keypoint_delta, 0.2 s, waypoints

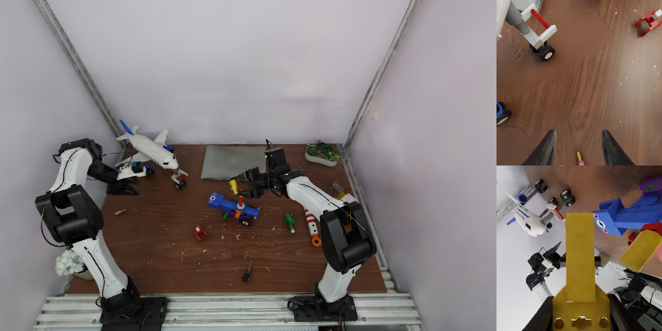R -40 705 479, -89 44 12, 23 67 -71, 50. L -421 746 496, 50 86 10, 20 0 -98, 47. Camera 896, 0 78 63, 100 -1 0

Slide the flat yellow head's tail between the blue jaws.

R499492503500498489492483513 L500500500499500504501500496
